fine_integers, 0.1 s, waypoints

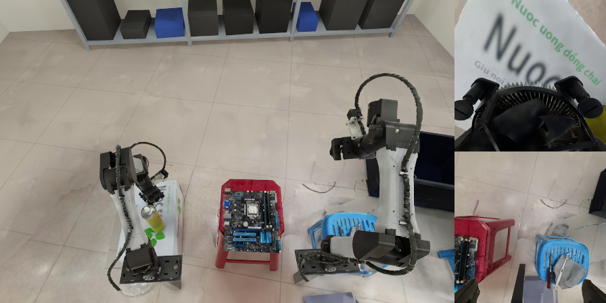R 267 -354 764, 44 -1 -90, 1 -100 2, 93. L 367 406 305, -2 3 -100, -73 -68 0, 88. Camera -162 30 1423, 56 0 -83, -4 -100 -2
26712,-35440,76384,30466,238,7010,9320,36652,40598,30492,-28672,12458,435,8769

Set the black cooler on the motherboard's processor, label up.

25226,-36249,74218,30351,358,7430,9320,37214,37438,33334,-28742,12325,296,8137
